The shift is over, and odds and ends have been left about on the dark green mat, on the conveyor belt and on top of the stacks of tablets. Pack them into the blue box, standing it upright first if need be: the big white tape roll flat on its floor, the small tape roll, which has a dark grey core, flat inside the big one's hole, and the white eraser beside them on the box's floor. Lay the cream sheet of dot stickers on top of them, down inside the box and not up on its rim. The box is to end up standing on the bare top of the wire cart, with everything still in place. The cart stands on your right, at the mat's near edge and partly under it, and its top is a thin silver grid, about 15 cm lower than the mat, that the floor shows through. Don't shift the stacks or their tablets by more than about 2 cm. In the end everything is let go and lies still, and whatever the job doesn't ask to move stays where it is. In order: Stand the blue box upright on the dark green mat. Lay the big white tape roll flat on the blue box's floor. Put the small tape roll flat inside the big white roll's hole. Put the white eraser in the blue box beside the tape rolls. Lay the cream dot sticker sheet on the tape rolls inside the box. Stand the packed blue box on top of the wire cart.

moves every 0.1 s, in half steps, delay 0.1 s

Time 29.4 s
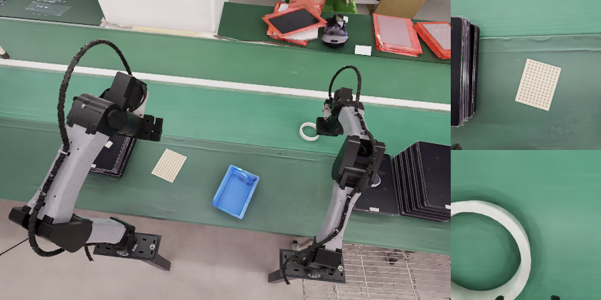C560 R607726401502597525600500491032 L445660359504589546599502488093

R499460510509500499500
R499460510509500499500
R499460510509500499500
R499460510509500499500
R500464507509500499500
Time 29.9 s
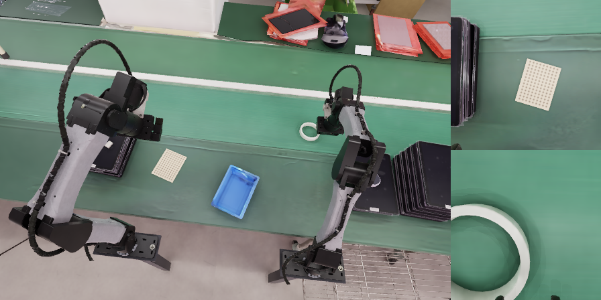C560 R607725402502596527600500491032 L445660359504589546599502488093

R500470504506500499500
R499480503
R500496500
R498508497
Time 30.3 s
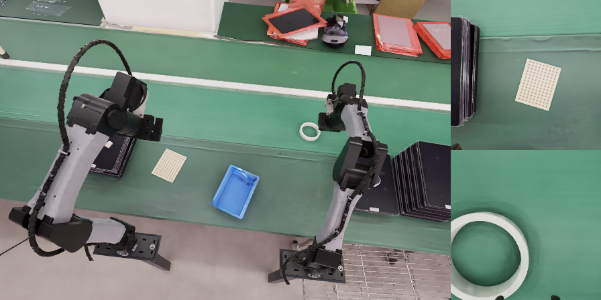C560 R607720403503595531600500491032 L445660359504589546599502488093

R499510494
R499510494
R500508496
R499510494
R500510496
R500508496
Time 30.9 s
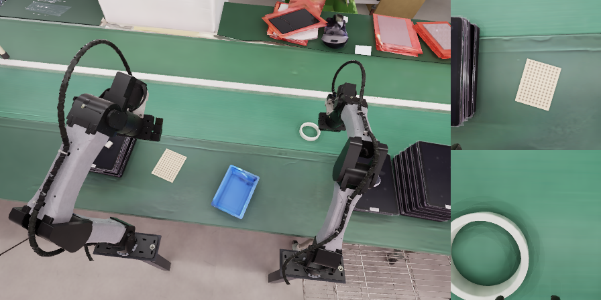C560 R607720403503595530600500491032 L445660359504589546599502488093

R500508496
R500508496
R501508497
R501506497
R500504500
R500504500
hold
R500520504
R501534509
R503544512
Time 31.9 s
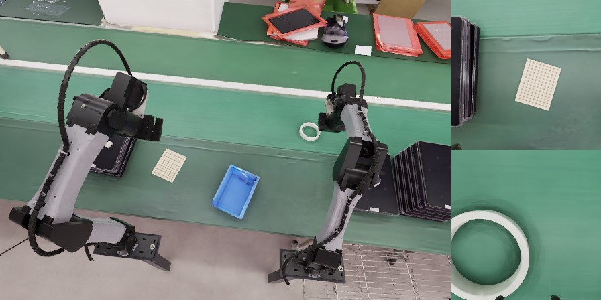C560 R607721403503595530600500491032 L445660359504589546599502488093

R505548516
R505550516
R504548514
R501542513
